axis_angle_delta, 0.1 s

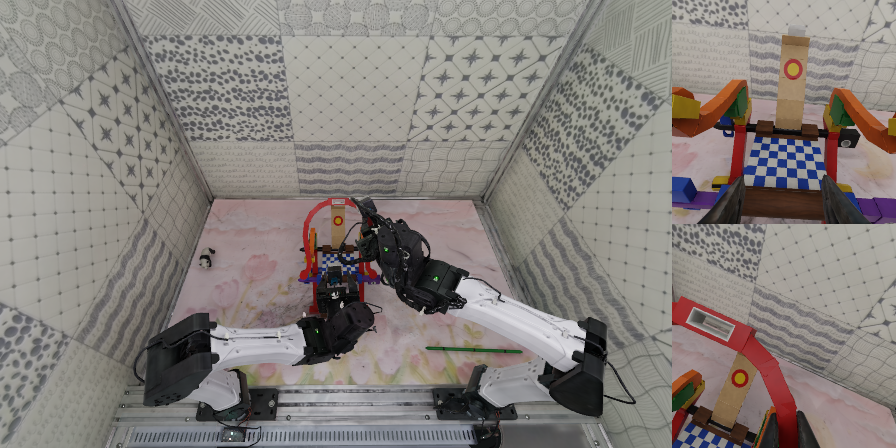R 330 -25 354, 95 25 -21, 31 -90 32, 14. L 257 50 212, 99 3 -16, 4 -100 8, 55. Camera -118 57 881, 64 -1 -77, 0 -100 0

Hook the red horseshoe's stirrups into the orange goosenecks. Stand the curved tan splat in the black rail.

right position: 0.1 -0.1 -1.0; rotation: -0.54 0.84 0.03 3.1; gripper: 0.0
left rotation: 0.81 -0.10 0.58 0.1; gripper: 5.6
